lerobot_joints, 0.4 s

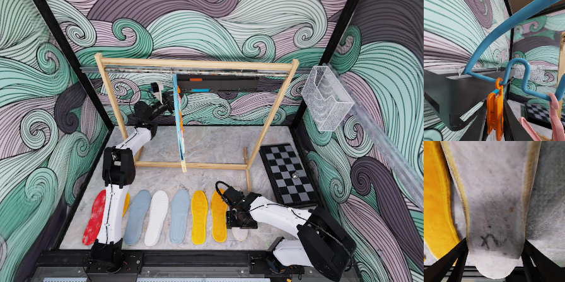R joints 42 75 33 -44 2 42, 143 -179 17, 8 1 -100, 1 -100 -1, 74. L joints -8 145 124 52 47 -27, 620 84 343, 46 -81 35, -88 -48 5, 21. Camera -129 -61 880, 65 0 -76, 0 -100 0
{"right_j1.pos": 42.4, "right_j2.pos": 74.8, "right_j3.pos": 32.7, "right_j4.pos": -44.1, "right_j5.pos": 2.4, "right_j6.pos": 42.3, "right_grip.pos": 80, "left_j1.pos": -8.5, "left_j2.pos": 145.4, "left_j3.pos": 124.2, "left_j4.pos": 52.0, "left_j5.pos": 47.1, "left_j6.pos": -26.9, "left_grip.pos": 23}

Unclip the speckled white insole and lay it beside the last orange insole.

{"right_j1.pos": 42.1, "right_j2.pos": 74.3, "right_j3.pos": 32.8, "right_j4.pos": -46.7, "right_j5.pos": 2.5, "right_j6.pos": 42.0, "right_grip.pos": 76, "left_j1.pos": -8.5, "left_j2.pos": 145.3, "left_j3.pos": 124.5, "left_j4.pos": 52.5, "left_j5.pos": 46.7, "left_j6.pos": -26.9, "left_grip.pos": 19}
